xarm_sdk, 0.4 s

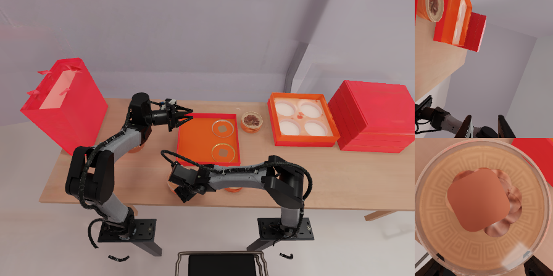R 157 79 48, 29 25 -92, 68 -73 2, 80. L 364 69 269, 19 -98 -6, 28 -1 96, 27. Camera -177 27 909, 56 -3 -83, -1 -100 3
right.set_servo_cartesian([156.7, 78.6, 47.9, 178.7, -22.5, 43.3])
right.set_gripper_position(728)
left.set_servo_cartesian([364.2, 69.4, 269.1, 93.7, 15.7, 12.3])
left.set_gripper_position(247)

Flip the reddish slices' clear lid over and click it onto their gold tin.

right.set_servo_cartesian([155.0, 76.3, 48.2, 178.7, -17.1, 43.4])
right.set_gripper_position(850)
left.set_servo_cartesian([356.1, 93.4, 270.2, 101.6, 11.9, 14.0])
left.set_gripper_position(257)
